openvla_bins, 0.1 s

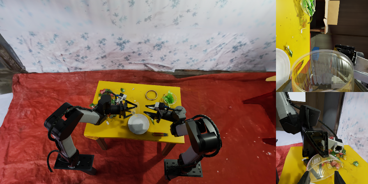R 49 99 886, -96 -26 11, 28 -84 46, 36. L -24 107 935, 98 2 21, 18 -59 -79, 82. Camera 967, 2 -55 -83

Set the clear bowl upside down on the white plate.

135 127 125 126 132 130 98 127 130 128 129 122 134 213
